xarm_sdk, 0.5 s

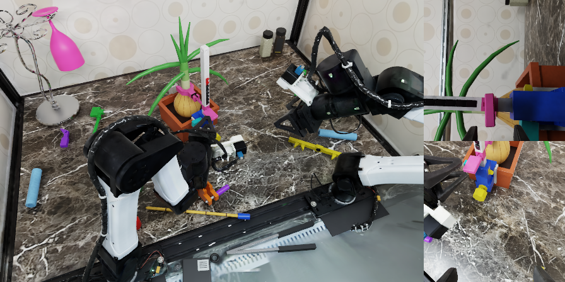R 164 -173 217, 60 43 -68, 59 -81 1, 68. L 271 -2 138, 88 -47 2, 1 -2 -100, 33. Camera -237 166 730, 59 -21 -78, -34 -94 0
right.set_servo_cartesian([163.8, -172.8, 217.3, 179.1, -47.3, 36.8])
right.set_gripper_position(612)
left.set_servo_cartesian([271.3, -2.1, 138.2, -89.1, -0.9, -118.0])
left.set_gripper_position(291)

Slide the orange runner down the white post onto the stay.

right.set_servo_cartesian([147.6, -120.0, 181.3, 179.0, -53.0, 25.4])
right.set_gripper_position(487)
left.set_servo_cartesian([261.1, 36.0, 151.4, -90.8, -10.5, -111.9])
left.set_gripper_position(517)
